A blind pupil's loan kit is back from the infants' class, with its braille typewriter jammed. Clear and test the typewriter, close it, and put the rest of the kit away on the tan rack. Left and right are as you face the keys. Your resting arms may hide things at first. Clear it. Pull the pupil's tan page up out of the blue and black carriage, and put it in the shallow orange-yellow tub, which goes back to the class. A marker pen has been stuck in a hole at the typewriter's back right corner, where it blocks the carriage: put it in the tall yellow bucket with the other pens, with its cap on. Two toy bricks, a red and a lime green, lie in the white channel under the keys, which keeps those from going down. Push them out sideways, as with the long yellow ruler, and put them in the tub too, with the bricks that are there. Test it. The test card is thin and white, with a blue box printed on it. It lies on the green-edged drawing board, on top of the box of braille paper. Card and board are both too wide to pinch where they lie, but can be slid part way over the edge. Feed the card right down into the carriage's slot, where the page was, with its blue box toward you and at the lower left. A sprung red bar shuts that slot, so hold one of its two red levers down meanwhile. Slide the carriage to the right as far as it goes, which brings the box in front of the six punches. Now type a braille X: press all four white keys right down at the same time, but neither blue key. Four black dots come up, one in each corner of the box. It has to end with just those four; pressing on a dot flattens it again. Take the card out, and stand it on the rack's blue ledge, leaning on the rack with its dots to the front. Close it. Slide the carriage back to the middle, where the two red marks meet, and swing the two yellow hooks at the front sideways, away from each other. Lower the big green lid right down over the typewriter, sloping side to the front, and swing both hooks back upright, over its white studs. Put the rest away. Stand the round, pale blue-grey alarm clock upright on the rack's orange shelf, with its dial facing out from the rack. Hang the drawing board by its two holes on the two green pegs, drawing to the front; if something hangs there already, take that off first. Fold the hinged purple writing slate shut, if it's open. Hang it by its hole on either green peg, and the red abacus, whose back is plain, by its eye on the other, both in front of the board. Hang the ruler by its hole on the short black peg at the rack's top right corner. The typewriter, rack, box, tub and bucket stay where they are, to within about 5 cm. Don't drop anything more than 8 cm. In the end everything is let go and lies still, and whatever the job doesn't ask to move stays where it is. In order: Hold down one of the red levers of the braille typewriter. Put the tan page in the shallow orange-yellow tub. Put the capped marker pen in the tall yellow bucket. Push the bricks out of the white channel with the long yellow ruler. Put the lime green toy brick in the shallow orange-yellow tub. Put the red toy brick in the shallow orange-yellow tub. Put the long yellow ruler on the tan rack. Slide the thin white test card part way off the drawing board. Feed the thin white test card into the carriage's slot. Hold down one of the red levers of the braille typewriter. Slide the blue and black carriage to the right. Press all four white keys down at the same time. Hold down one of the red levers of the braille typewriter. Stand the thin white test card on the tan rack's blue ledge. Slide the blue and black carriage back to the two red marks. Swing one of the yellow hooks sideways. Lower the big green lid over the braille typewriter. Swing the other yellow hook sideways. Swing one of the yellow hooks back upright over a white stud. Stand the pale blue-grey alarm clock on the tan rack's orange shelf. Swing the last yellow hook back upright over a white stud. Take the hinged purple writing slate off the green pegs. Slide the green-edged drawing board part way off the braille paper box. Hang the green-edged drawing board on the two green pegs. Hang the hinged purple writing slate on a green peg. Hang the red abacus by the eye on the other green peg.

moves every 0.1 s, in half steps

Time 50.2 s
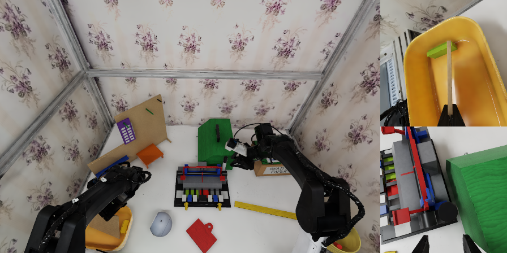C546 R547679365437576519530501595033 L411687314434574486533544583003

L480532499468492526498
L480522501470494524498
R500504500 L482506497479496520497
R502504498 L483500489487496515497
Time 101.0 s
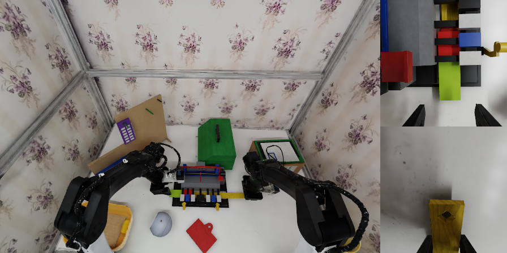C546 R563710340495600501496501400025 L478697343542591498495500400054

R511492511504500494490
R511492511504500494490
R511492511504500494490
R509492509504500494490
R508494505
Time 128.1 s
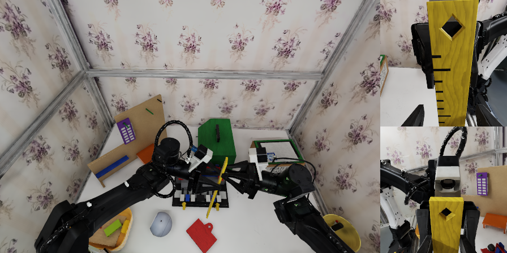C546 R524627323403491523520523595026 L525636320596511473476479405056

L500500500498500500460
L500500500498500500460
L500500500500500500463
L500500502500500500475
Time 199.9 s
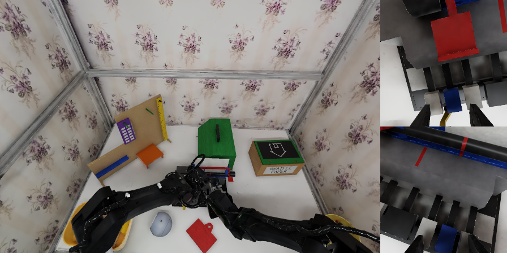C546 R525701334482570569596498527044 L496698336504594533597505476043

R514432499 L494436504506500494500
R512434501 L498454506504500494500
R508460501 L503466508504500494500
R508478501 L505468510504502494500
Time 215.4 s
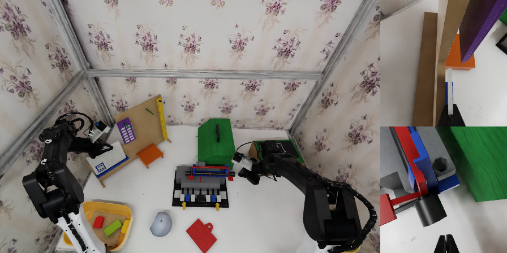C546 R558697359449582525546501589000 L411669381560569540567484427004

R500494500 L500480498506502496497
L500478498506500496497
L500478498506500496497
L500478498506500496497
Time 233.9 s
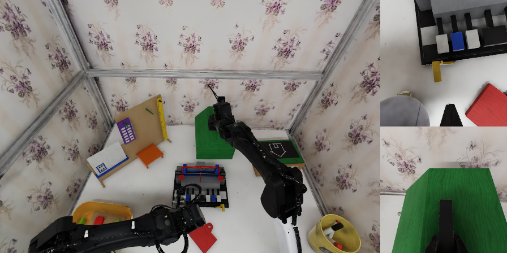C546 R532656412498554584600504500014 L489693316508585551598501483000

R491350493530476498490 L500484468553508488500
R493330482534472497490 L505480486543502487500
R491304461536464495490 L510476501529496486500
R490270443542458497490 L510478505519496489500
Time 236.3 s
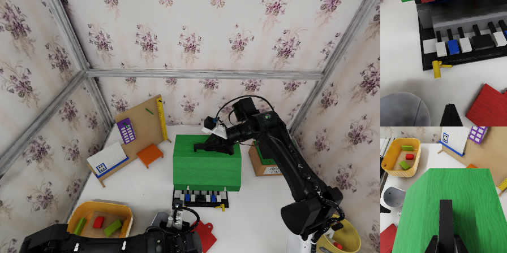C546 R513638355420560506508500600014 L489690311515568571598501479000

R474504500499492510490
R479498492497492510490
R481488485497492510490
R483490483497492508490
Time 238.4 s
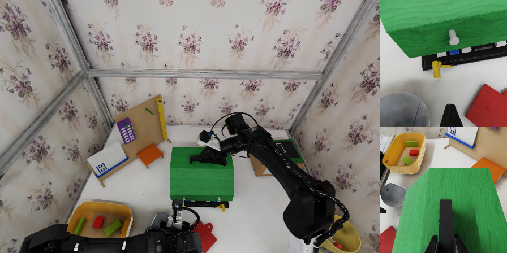C546 R509656354418557499504507600014 L489690311515568571598501479000

R500510504514500503490
R500512504514502503490
R500510504514502503490
R502518504512502501490
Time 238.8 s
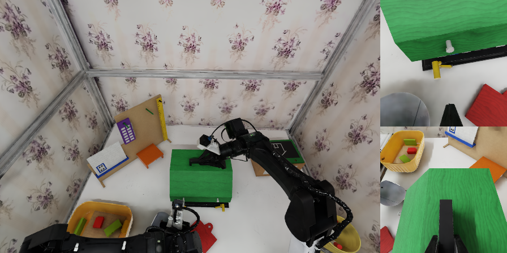C546 R509660354417556500503505600014 L489690311515568571598501479000

R502528504508502497490
R502538506506502498490
R502536504506502498490
R502534504506502498490
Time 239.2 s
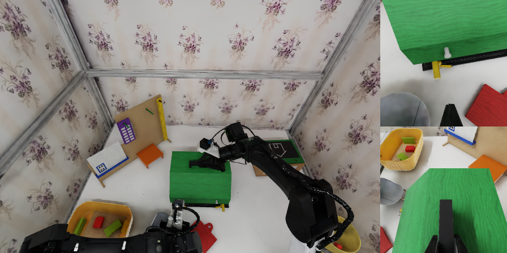C546 R509665354416554501504504600014 L489690311515568571598501479000

R504540502506502496490
R504548502506502494490
R502544502506500494490
R502538502506500494490
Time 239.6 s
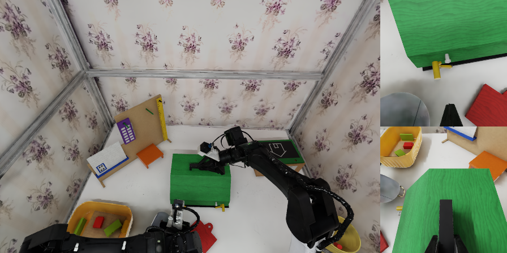C546 R509670354416554502504503600014 L489690311515568571598501479000

R502528502506500494490
R502524502504500494490
R502518502504500494490
R502518502504500494490
R502518502504500494490
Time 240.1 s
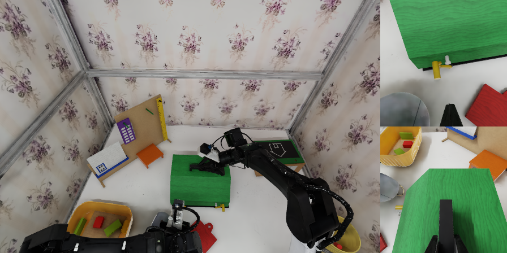C546 R509671353416554502504503600014 L489690311515568571598501479000

R502518502504500494490
R502516502504502494490
R502512504502502494490
R502508504
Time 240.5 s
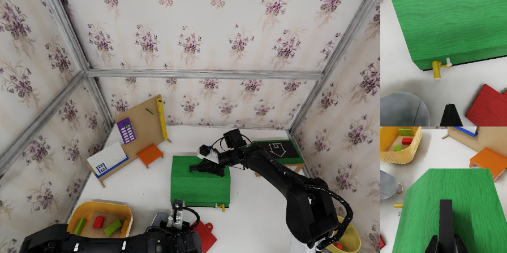C546 R509673353417555502504502600014 L489690311515568571598501479000

R502504504
R502504504
R502504504
R502504504
R502504504
R502504504
R502502504
R502502504
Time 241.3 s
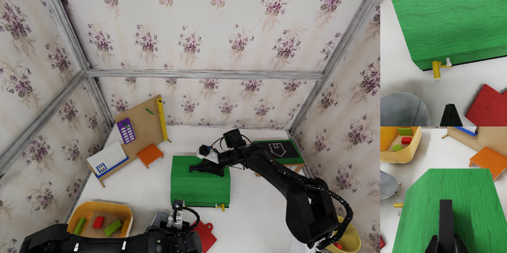C546 R509673353417556502504502600014 L489690311515568571598501479000

R502502504
R502502504
R502502504
R502502502
R504502502
R504502502
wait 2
R506502504504500500490
R508502503
R506502504
R504502502
R504506502
R506512502
R506518502
R506522502
R506520502
R506520502
R506520502
R506520502
R504520502
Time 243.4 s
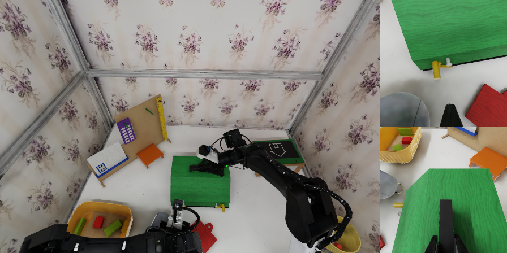C546 R509673353417555502504502600014 L489690311515568571598501479000

R504520502
R504520502
R506520502
R504510502
R504500502
R506494504
R506490506
R506490506
R506490506
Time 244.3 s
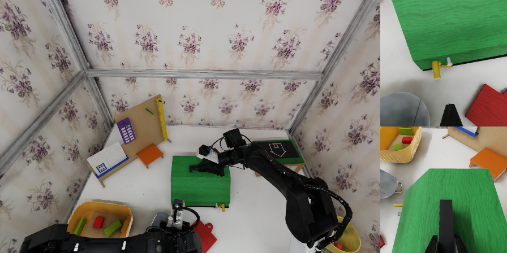C546 R509672353417556502503501600014 L489690311515568571598501479000

R504492506
R504492506
R504492506
R500488502
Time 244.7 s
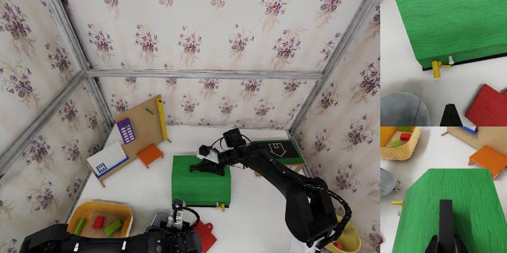C546 R509673354418557503503500600014 L489690311515568571598501479000

R500488502
R500488500
R500488500
R498490498
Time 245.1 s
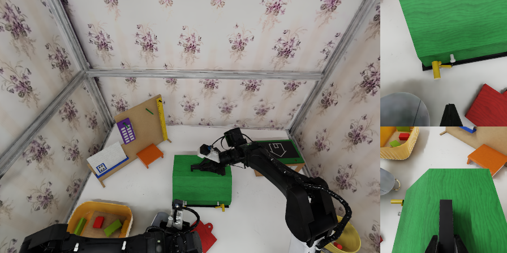C546 R511673355418557503504500600014 L489690311515568571598501479000

R494490496
R492490497
R492490497
R492490497
R494490496
R494490496
R494490496
R494490496
R496490498
R498490498
R498490498
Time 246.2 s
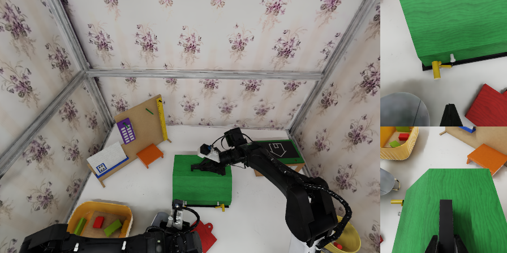C546 R511673355418557503504501600014 L489690311515568571598501479000

R496492498
R498492498
R498494500
R500494500
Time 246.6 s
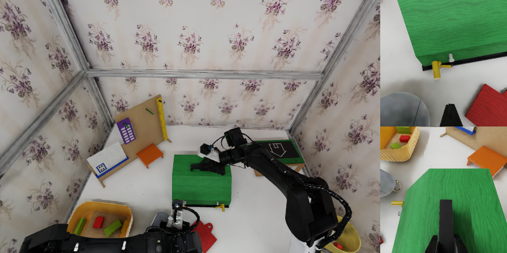C546 R510672355417556503504501600014 L489690311515568571598501479000

R500496500
hold
R498500498
R498502496
R498504496
R498506494
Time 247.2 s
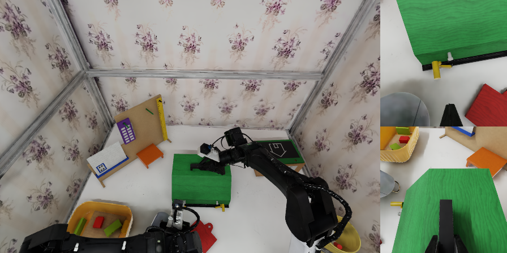C546 R510672355417556503504500600014 L489690311515568571598501479000

R497506492
R497508490
R497508490
R499508490
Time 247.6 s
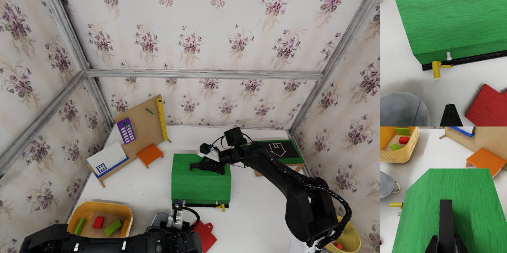C546 R510672355417556504504500600014 L489690311515568571598501479000

R499508490
R499508490
R499508490
R501506492
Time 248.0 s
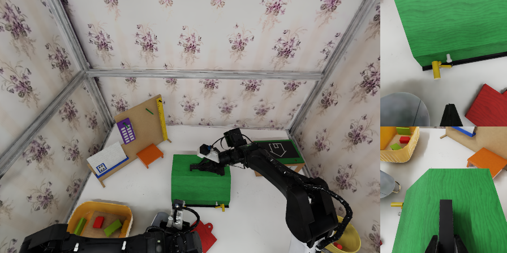C546 R509672354417556503504500600014 L489690311515568571598501479000

R502504496
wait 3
R502506500
R504510500
R502512500
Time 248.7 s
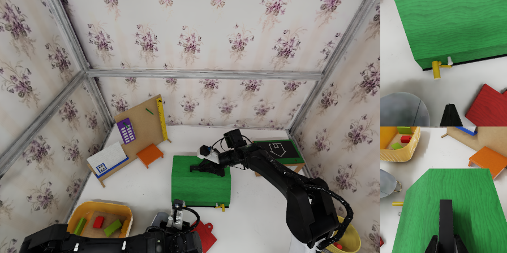C546 R510673354417556503504500600014 L489690311515568571598501479000

R502512502
R502512502
R502512502
R502510502
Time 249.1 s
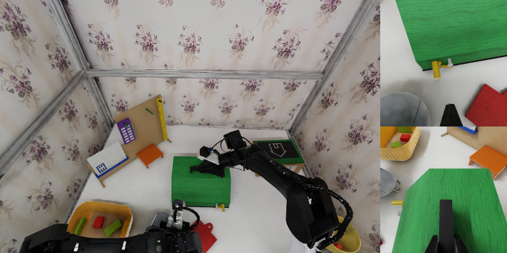C546 R510675353417556503504500600014 L489690311515568571598501479000

R502508502
R502506502
R502504502
R502506504
R502504504
R502506502
R502506502
R502504502
R502504502
R500504502
R500504502
R500504502
R500504502
R500504502
R500504502
R500504502
R500504502
R500504502
R500504502
R500504502
R500504502
R500504502
R500504502
hold
R500506502500502498530 L498472502496504504540
R502506502500502498530 L496446506493506509540
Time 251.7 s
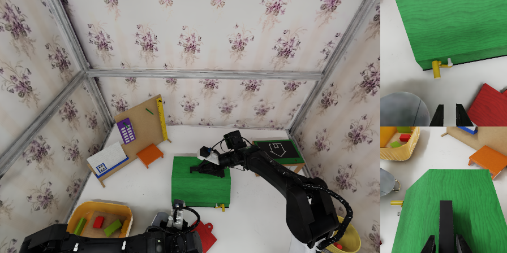C546 R509674354417555504504499600031 L490689311515569571598502478027

R502508502500502498523 L487426519478522526540
R504510496 L470424530465538543540
R504512494496500496500 L452440530454556556540
R506512494494502496500 L445458516444572560526
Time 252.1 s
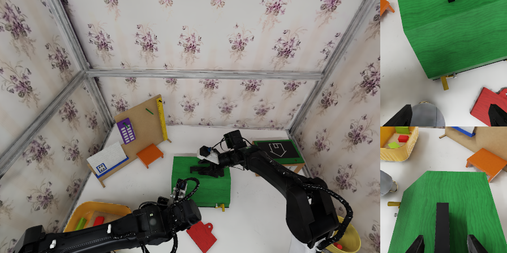C546 R509674355416555505504497600043 L488676318513578561595508470082

R506512494494502496500 L444480498440586555509
R504512494494500496500 L447494490437594549500
R507488491494500496500 L452514477438602535500
R513464491494500496500 L458520471439604521500
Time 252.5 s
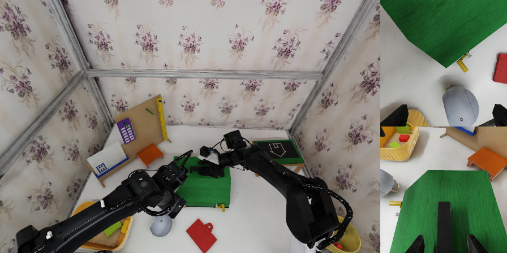C546 R510674354417555503504500600043 L479671323510595529573513432091

R522430494 L461528459446606500500
R528402498 L465530455451608482500
R547406486493516488500 L466538446461606463500
R564420471484530477500 L467552440468602448500
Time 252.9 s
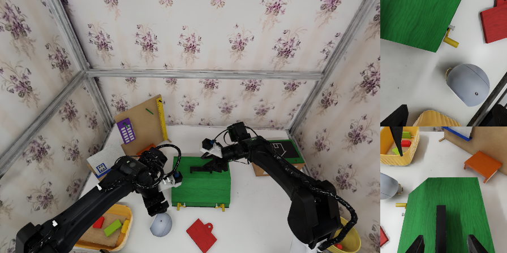C546 R512665355418557504505500600043 L471675321520598504542495409091

R569452451471548462500 L469566436485594435500
R568474449465564455500 L474562442500586420500
R566500445460578453460 L483552455522572412500
R564522439460586453460 L492540469539560409500
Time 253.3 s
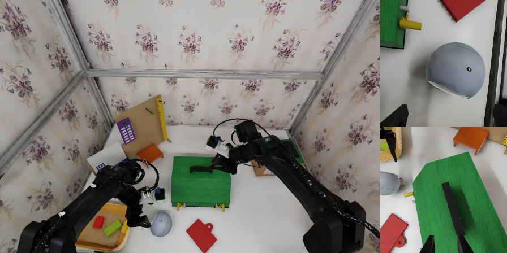C546 R522658346434574517535510593011 L461690312547586482501479402091

R563550429465594456479 L503524480542544423500
R563562433475602460500 L509510489541534437500
R566578439490608469500 L518494497533524455500
R561580455508612475500 L520490497520516468500
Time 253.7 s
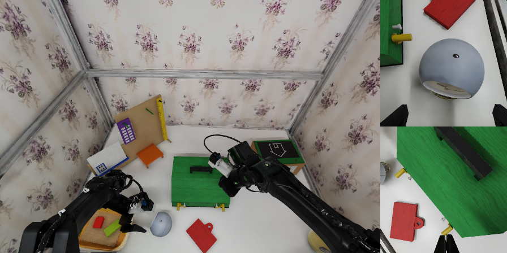C546 R530670330463589526572510569000 L459693311564576487483498401091

R560590471521614484500 L520488493508508477500
R555592486531616492500 L515490489501504482500
R552590500538612501500 L513492487497500484500
R549582506543608509500 L513492487495500484500
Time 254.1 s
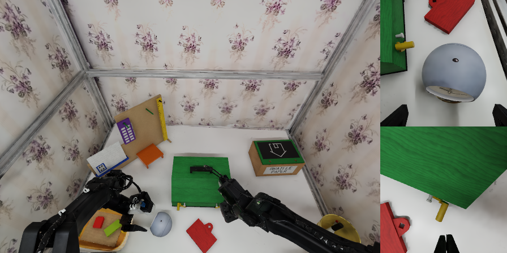C546 R538691318491590542596496529000 L461693311567573488479503402091

R534564528541586513500 L509494487493498486500
R519550543537564515500 L507494491495498490500
R504534554531542514500 L503496492496498494500
R500530548525526510500 L502498494
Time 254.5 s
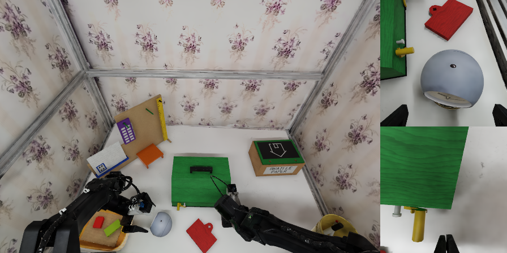C546 R541702319501586551600497503000 L462692310571570488480503402091

R499512538521516506500 L500498496
R498498530518512505500
R502490526514510503500
R506492522512508501500
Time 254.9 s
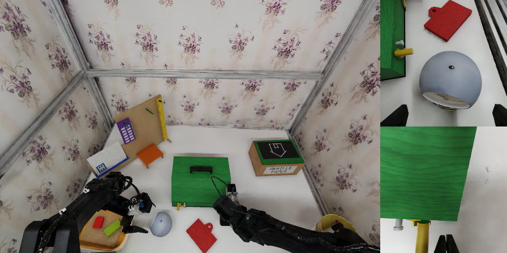C546 R539704322500583555600500500000 L462692309571569487480502402091

R509494517510508497500
R509496515510508497500
R511498511508508497500
R509498507504506498500
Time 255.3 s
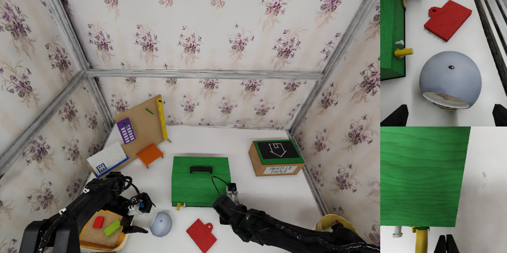C546 R540704323501582558600500498000 L462692309571569487481502402091

R504498506
R502500502
hold
R498496500
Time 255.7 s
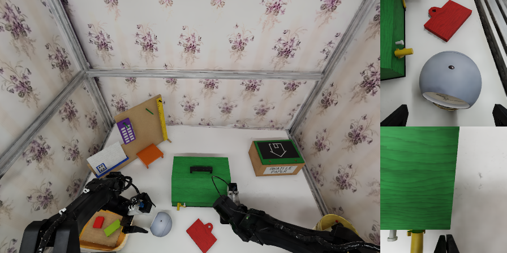C546 R541704324503581558600499496000 L462692309571569487481502402091

R498496500
R496496500
R496496500
R498496500
R498496500
R498496500
R498496500
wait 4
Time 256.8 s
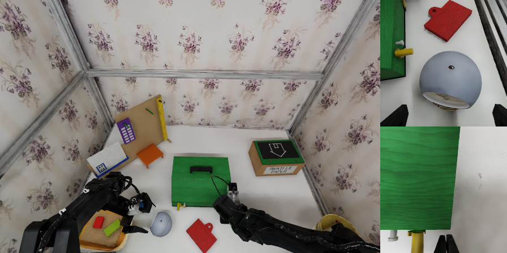C546 R541704324503581558600499496000 L462692309571569487481502402091

R484498501 L510510497
R470496500 L518520497500498502500
R472498500 L518518497
R474504498 L520518503
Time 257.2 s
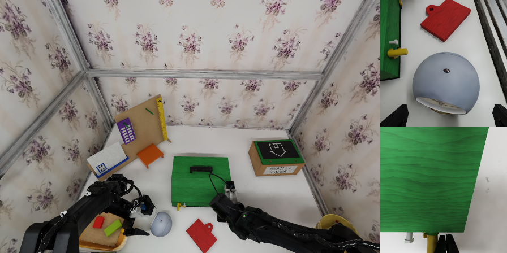C546 R537702325502581559600501496000 L463694308571569487482500402091

R482508495 L519516507
R480508495 L520518505
R480506495 L519514507502498500500
R476506496 L517510509
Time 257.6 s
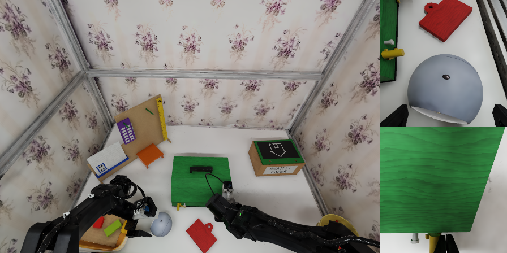C546 R536702325504581559600499495000 L465696307570570487482499402091

R473508494 L517510509
R471510494 L518512505
R471512494 L518512505504498498500
R479510494 L515506507
